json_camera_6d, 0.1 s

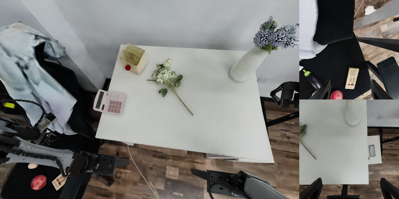R 409 -11 411, 13 -9 99, 99 11 -12, 93. L -503 190 754, 35 30 89, 80 40 -45, 65. Camera 716, -7 -39 -92
{"right": {"position": [0.409, -0.011, 0.411], "rotation": [0.101, -0.989, -0.105, 0.987, 0.113, -0.117], "gripper": 0.093}, "left": {"position": [-0.503, 0.190, 0.754], "rotation": [0.488, -0.867, 0.097, 0.800, 0.400, -0.447], "gripper": 0.065}}

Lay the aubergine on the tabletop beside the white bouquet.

{"right": {"position": [0.409, -0.011, 0.411], "rotation": [0.101, -0.989, -0.106, 0.987, 0.113, -0.116], "gripper": 0.093}, "left": {"position": [-0.571, 0.237, 0.797], "rotation": [0.392, -0.884, 0.256, 0.904, 0.319, -0.284], "gripper": 0.070}}
